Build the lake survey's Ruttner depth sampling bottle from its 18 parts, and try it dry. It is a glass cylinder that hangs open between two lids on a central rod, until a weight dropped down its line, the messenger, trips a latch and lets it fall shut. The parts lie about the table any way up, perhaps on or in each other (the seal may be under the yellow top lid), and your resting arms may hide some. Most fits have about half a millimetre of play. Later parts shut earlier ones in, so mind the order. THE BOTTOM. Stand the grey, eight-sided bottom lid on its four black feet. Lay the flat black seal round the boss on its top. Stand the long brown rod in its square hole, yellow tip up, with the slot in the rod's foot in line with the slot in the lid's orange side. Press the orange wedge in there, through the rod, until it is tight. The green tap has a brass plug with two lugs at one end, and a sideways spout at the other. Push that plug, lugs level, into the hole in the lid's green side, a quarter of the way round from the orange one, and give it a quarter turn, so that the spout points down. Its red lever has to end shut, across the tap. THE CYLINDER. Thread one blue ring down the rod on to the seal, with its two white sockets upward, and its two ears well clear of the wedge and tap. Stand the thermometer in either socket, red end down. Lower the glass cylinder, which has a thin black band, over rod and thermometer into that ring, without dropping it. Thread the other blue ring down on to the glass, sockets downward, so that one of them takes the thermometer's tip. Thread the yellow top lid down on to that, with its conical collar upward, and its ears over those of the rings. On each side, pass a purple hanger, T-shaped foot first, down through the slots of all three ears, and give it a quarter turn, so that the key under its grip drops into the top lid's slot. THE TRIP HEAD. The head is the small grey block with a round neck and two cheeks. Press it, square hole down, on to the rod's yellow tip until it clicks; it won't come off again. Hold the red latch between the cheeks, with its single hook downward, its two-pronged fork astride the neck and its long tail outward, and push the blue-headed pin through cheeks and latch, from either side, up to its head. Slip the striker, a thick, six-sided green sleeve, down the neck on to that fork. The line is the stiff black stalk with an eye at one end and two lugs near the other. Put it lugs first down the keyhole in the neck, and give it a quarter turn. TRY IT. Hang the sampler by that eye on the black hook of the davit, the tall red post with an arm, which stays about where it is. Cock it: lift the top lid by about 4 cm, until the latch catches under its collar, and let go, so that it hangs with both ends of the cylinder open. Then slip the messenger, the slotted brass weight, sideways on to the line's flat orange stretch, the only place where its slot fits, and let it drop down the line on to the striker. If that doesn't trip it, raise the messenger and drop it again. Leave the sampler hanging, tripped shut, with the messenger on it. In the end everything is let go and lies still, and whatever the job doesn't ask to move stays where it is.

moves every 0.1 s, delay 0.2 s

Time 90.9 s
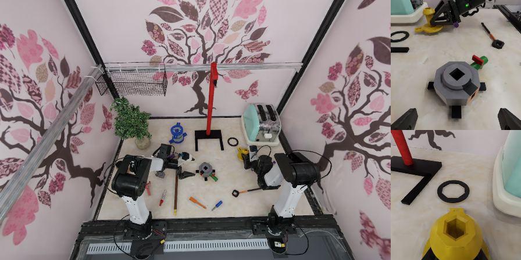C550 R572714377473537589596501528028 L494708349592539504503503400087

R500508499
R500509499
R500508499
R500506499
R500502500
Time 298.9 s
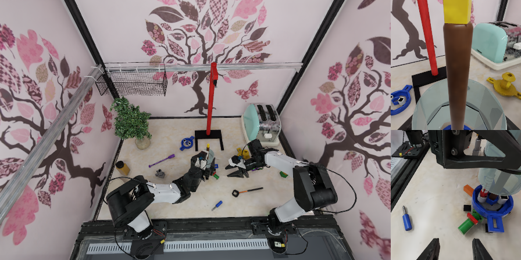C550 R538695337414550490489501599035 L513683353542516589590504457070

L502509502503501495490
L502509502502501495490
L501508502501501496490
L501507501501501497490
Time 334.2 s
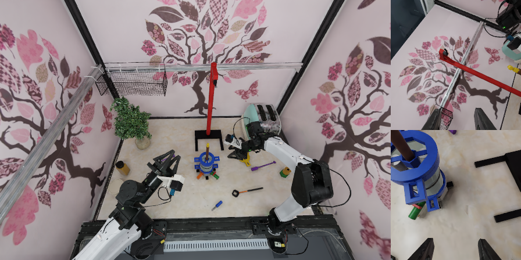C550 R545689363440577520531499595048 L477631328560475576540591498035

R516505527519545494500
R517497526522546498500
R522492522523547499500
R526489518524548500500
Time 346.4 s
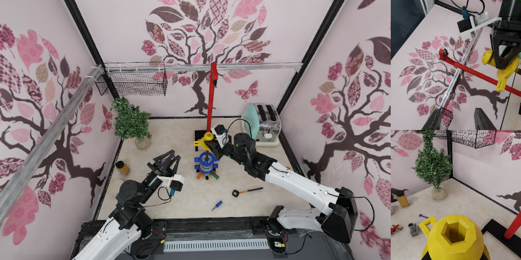C550 R510646354429526565568501574028 L477631328560475576540591498035

R499502500500500500508
R499503501
R500506501
R500508501
R500508501
R500508501
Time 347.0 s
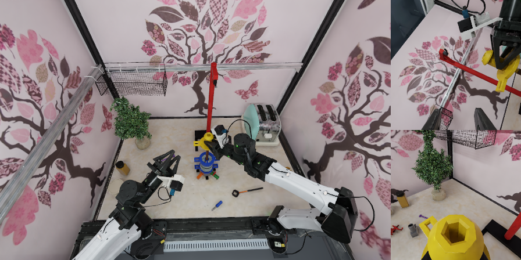C550 R510647354429526565568501574028 L477631328560475576540591498035

R500507501
R500506501
R500507501
R499506501
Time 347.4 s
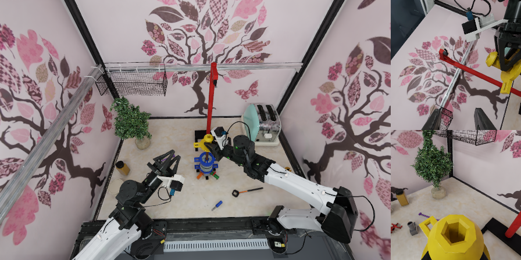C550 R510650354429527565568501574028 L477631328560475576540591498035

R499506502
R499507502
R499508502
R499508502
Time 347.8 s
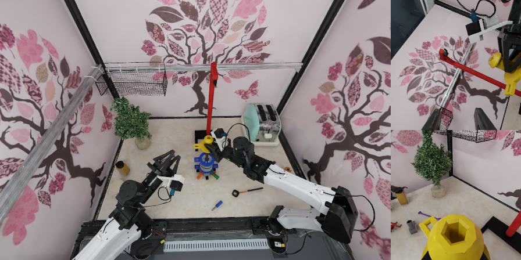C550 R510651354429526565568501574028 L477631328560475576540591498035

R499509502
R499510502
R499510502
R499511502
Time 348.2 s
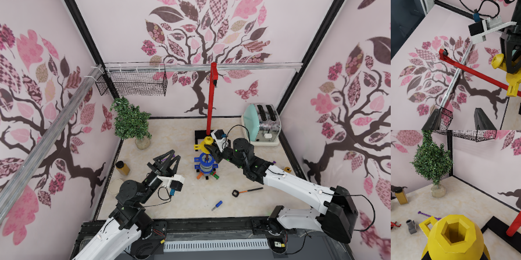C550 R510653354429525565568501574028 L477631328560475576540591498035

R498511502
R498511502
R498512502
R498514503
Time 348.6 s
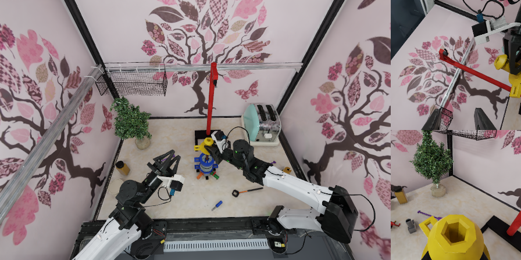C550 R511655353429525565568501574028 L477631328560475576540591498035

R498513503
R498514503
R498514502
R498513502
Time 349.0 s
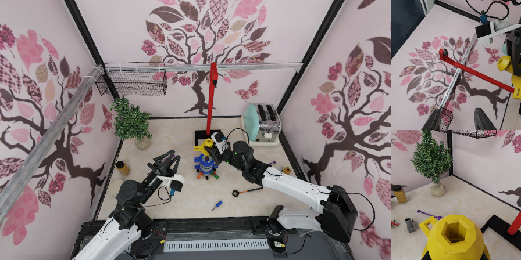C550 R511657353429525565568501574028 L477631328560475576540591498035

R498514502
R498515503
R498514503
R498517503
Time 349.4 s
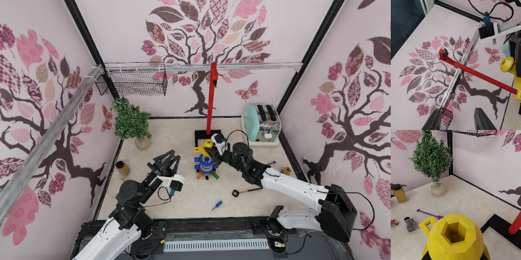C550 R511658353428524565568501574028 L477631328560475576540591498035

R498520502
R499521502498500498500
R499523502497500497500
R499526502496500496500
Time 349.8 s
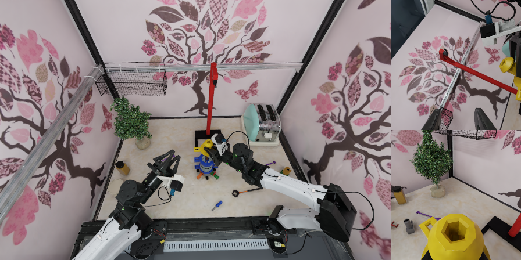C550 R510658353428521566568501574028 L477631328560475576540591498035

R499527502495500495500
R499530502495500495500
R499533502494500494500
R499534502494500494500
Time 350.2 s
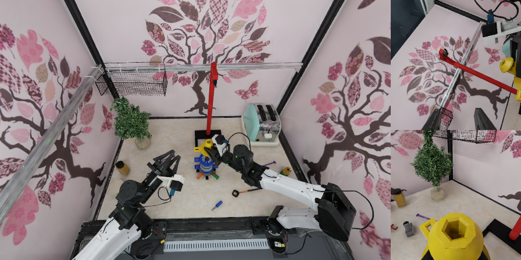C550 R510658354427518566568500574028 L477631328560475576540591498035

R499537502494500493500
R499540502493500493500
R500500500500500500500
hold
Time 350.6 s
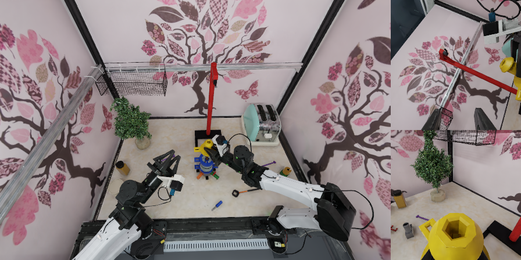C550 R510658354427516567567500574028 L477631328560475576540591498035

hold
R499502501
R499502501
R499503501
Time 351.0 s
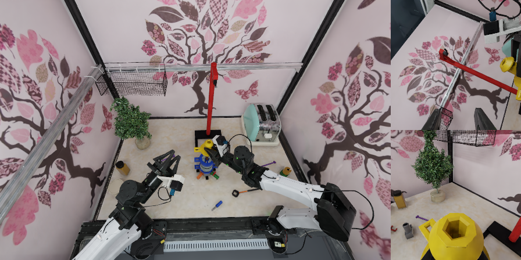C550 R510658353427516567567500574028 L477631328560475576540591498035

R499504502498500498500
R498507501
R499510501
R499510501
R499513501
R499516501
R499516501
R499519501
R498522501
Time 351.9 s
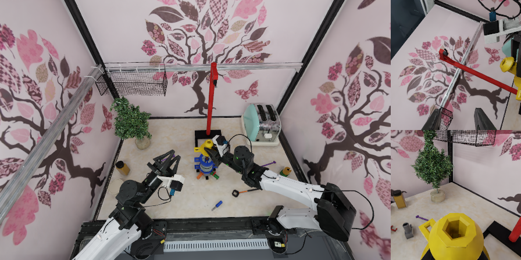C550 R510658353427516567567500574028 L477631328560475576540591498035

R499523502498500498500
R498526502497500498500
R498529502497500497500
R499529502496501497500
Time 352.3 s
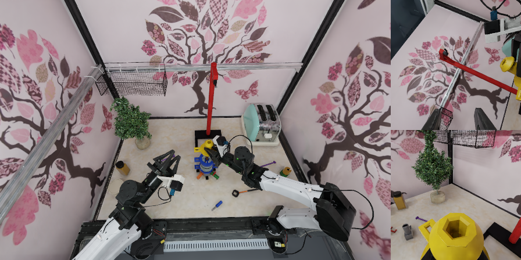C550 R511658353427514567568500574028 L477631328560475576540591498035

R499532501495501496508
R499536501494500496500
R498536501494500496500
R498540500493500495500
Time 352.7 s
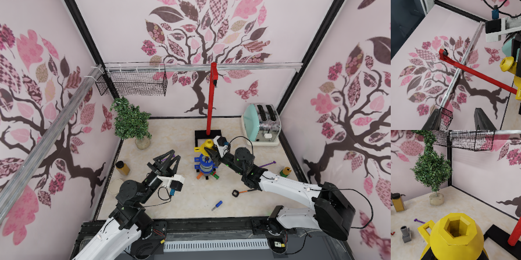C550 R511658354427511568568499573029 L477631328560475576540591498035

R498543500493500494500
R498544500492500493500
R498547500491499493500
R498551500490499492500
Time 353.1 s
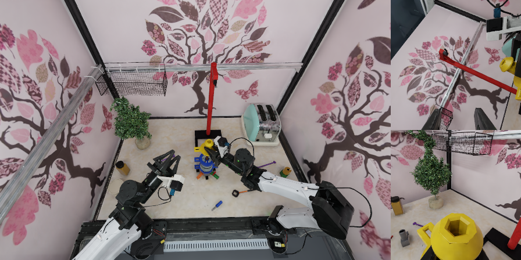C550 R511658354427507568568499573029 L477631328560475576540591498035

R499552499490499491500
R500500500500500500500
R500500500500500500500
R500502500
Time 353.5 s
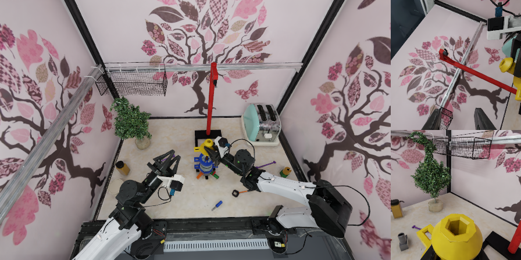C550 R510657354427503569569499573029 L477631328560475576540591498035

R499502500
R499503501
R499503501499502499500
R498503501500505497500
R498506500500504497500
R499509501499503498500
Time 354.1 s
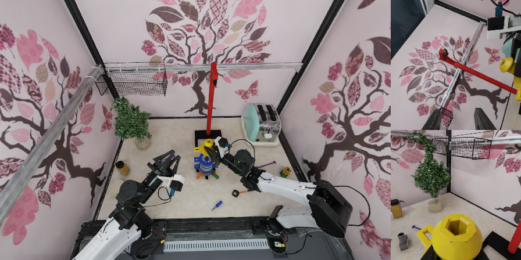C550 R510657354428503569569498572029 L477631328560475576540591498035

R500510502
R499513502
R499515502
R499516502
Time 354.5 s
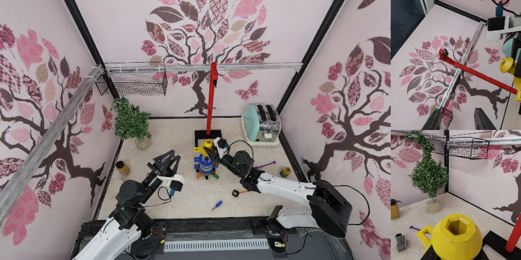C550 R510657354429503571571497571029 L477631328560475576540591498035

R500519501
R500522501
R500523501498501498500
R499526502498501497500
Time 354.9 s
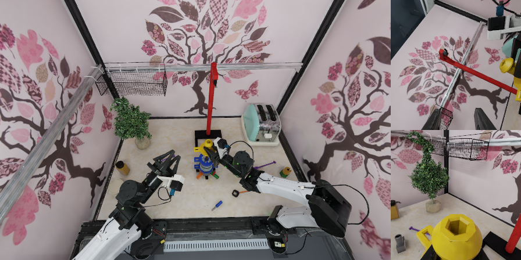C550 R510657354429502571571497571029 L477631328560475576540591498035

R499529502497501496500
R499530502496501496500
R500533502495500495500
R500537502495500494500
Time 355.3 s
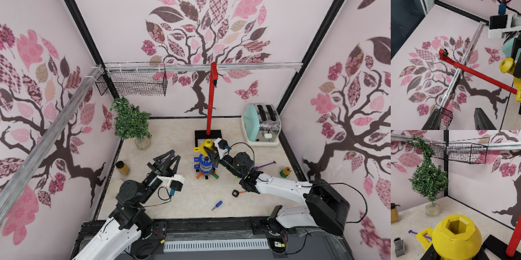C550 R510657354430498571571497570030 L477631328560475576540591498035

R500538501494500493500
R500541502493501493500
R500544502493501492500
R500545502492500491500
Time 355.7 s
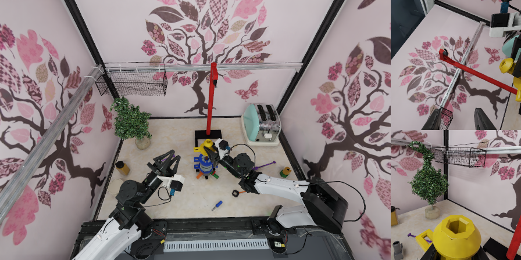C550 R510656354430495571571498570030 L477631328560475576540591498035

R499549502491500490500
R499552502490500489500
R499553502490500489500
R499556502489500488500
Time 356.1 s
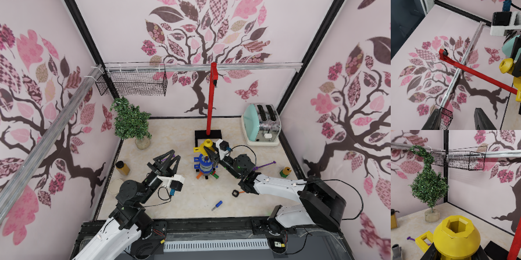C550 R510656354430491571571498570030 L477631328560475576540591498035

R499560502489501487500
R499561502488501487500
R499564502487500486500
R499566502487500485500
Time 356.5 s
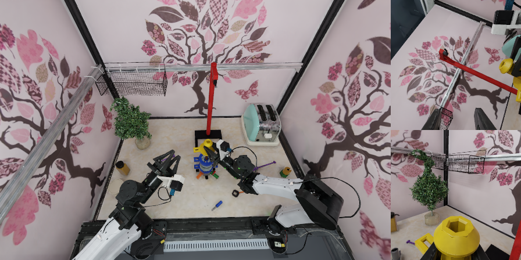C550 R510655354430487571571498570030 L477631328560475576540591498035

R499568502486500484500
R499571503485500483500
R499574503484500481500
R499576503483500480500
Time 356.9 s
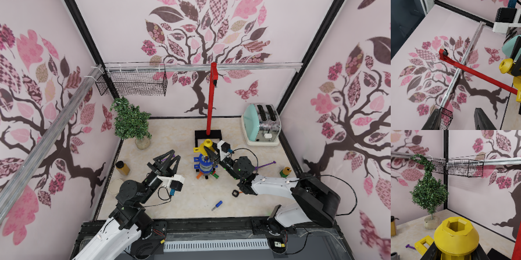C550 R510655354431483570572499570030 L477631328560475576540591498035

R499577503482500480500
R499577503482500480500
R499577503482500480500
R499577503482500479500
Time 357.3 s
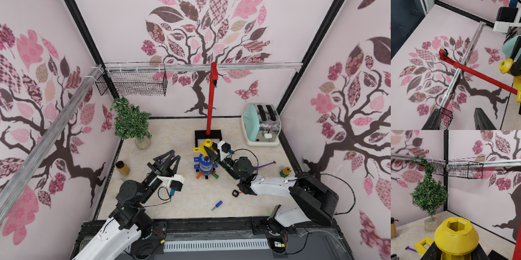C550 R510655354431481570572499570029 L477631328560475576540591498035

R499577503482500479500
R499577503482500479500
R499577503482500479500
R499577503482500479500
R499577503482500479500
R499577503482500479500
R499577503482500479500
R499577503482500479500
R499577503482501479500
R499577503482500479500
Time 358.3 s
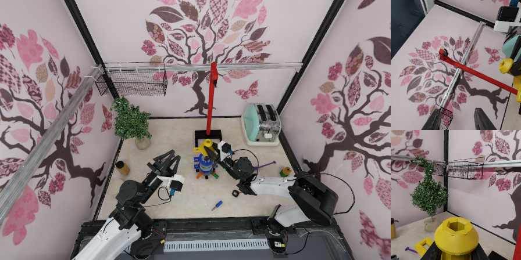C550 R510655354431481570572499570029 L477631328560475576540591498035

R499577503481500479500
R499577503481500479500
R499577503481501479500
R499577503481500479500
R499577503481500479500
R498577503481500479500
R499577503481500479500
R500500500500500500500
hold
R499504501
R499505501
R499505501497500497514
R499506501495499495500
R499506502493499493496
R499501501492498493495
R499499502491497492495
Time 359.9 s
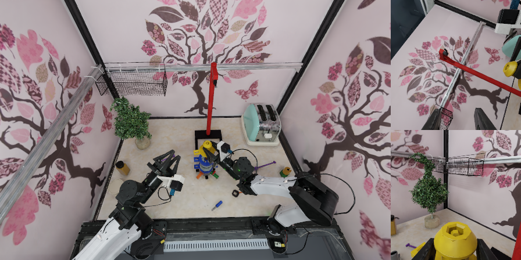C550 R510657354431485571571499570042 L477631328560475576540591498035

R499500501489496491495
R498501501488495491495
R498501500487495491508
R498502499486495491500
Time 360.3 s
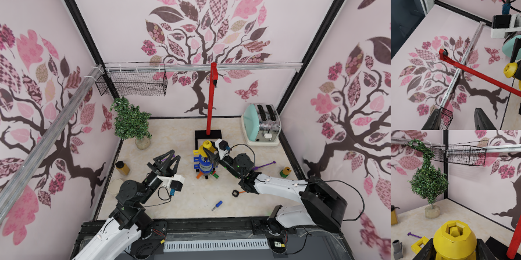C550 R510657354430497571571498570041 L477631328560475576540591498035

R498502499486495490500
R499503499487495491500
R500503499488496491500
R501502499492497494500
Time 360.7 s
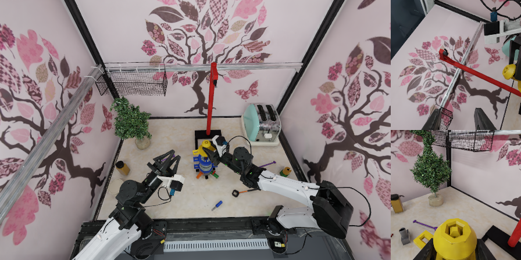C550 R509658354428513568568499573040 L477631328560475576540591498035

R502502499495498496500
R503501499497498498500
R502499499
R502496500
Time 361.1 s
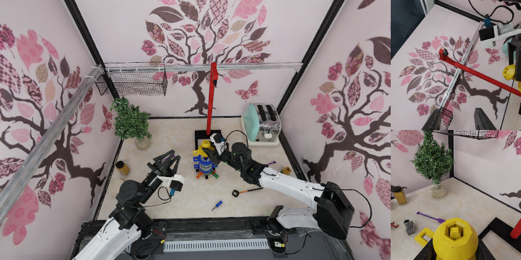C550 R509659354427523565567501575039 L477631328560475576540591498035

R502493500
R502492501
R501492501
R501492501
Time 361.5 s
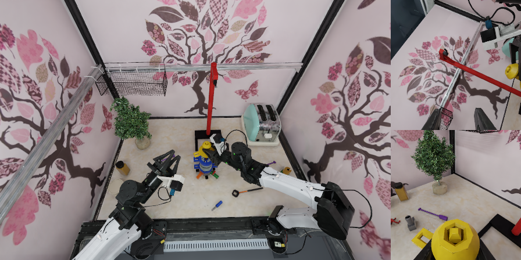C550 R510660354427525563566501575039 L477631328560475576540591498035

R500493501
R501495501
R500497501
R500497501
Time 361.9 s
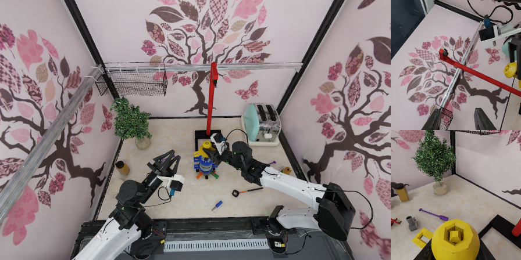C550 R510659354426525563565502576039 L477631328560475576540591498035

R500497501
R500497501
R500497501
R500497501
R500498501
R500498501
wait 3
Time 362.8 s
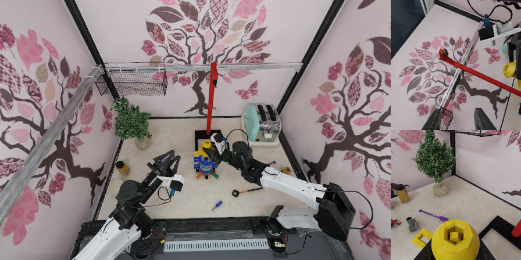C550 R510659354426524563565502576039 L477631328560475576540591498035

hold
R500502500
R500503500
R500507500
R500510500
R500516500
R501523499
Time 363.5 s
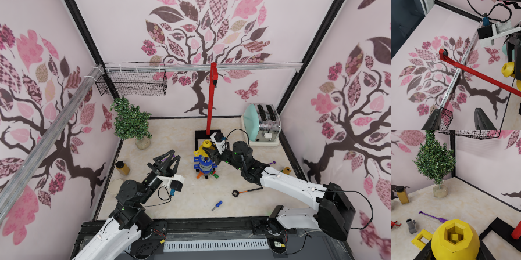C550 R509657354426522564565501576039 L477631328560475576540591498035

R501530499498500498500
R501535499497500497500
R501538499496500496500
R501540499495500496500
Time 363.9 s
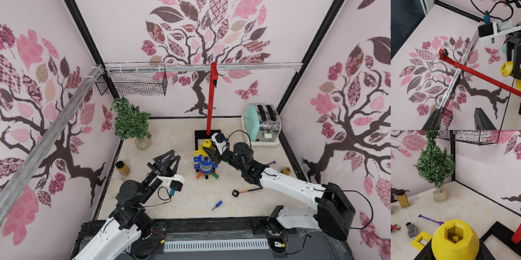C550 R509657354425518564565501576039 L477631328560475576540591498035

R501540499495500496500
R501539499495500496500
R501538499495500496500
R501537498495500496500
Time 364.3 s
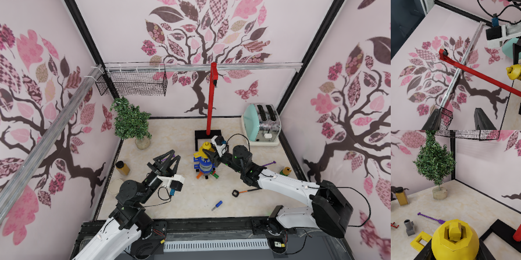C550 R509662354425518564565501576039 L477631328560475576540591498035

R502536498495500496500
R502535498495500495500
R502533498495500495500
R502531498495500496500
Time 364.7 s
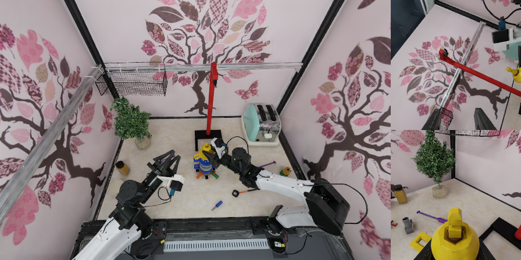C550 R509666354425517564565501576039 L477631328560475576540591498035

R502530497495500495500
R502529497494500495500
R502528497494500495500
R502528497494500495500
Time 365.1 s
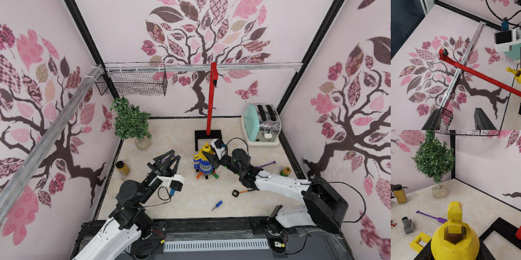C550 R509667354425516564565501576039 L477631328560475576540591498035

R502528497494500495500
R502525498494500495500
R502516498496500497500
R501508499
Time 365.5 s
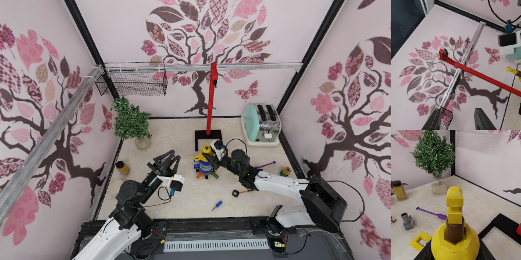C550 R510672354426521564565501576039 L477631328560475576540591498035

R501505499
R500504499
R500503499
R500502499
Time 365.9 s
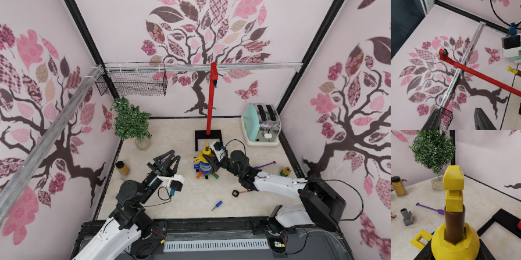C550 R510673354426522564565502576039 L477631328560475576540591498035

hold
hold
hold
hold
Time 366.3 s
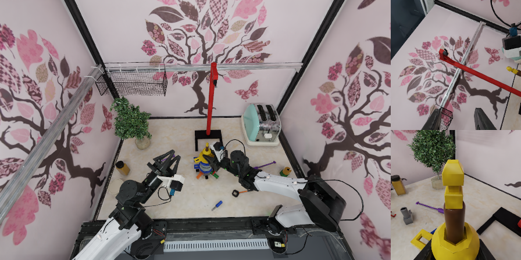C550 R510674354426523563566502576039 L477631328560475576540591498035

hold
R500499500500503500500
R501499501500505500500
R502499502500510500500
R501499501500513500500
R502499501501516500500
